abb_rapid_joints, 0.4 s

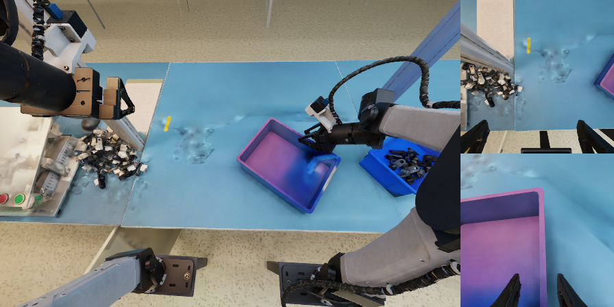R joints -17 109 66 -33 -46 -60, 393 -203 72, 37 64 -68, 79 -60 -13, 40. L joints 12 76 98 -83 6 11, 276 251 320, 48 0 -88, -1 -100 -1, 93. Camera 55 3 566, 48 5 -88, 5 -100 -3
T_ROB_R: MoveAbsJ [-16.9,108.9,66.0,-32.7,-45.8,-59.7], vmax, fine, tool0;
T_ROB_R: g_MoveTo 40.2;
T_ROB_L: MoveAbsJ [12.1,76.4,97.9,-83.2,5.7,11.0], vmax, fine, tool0;
T_ROB_L: g_MoveTo 93.2;

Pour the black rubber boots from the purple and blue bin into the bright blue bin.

T_ROB_R: MoveAbsJ [-18.7,93.0,85.4,-66.4,-33.9,-48.4], vmax, fine, tool0;
T_ROB_R: g_MoveTo 79.8;
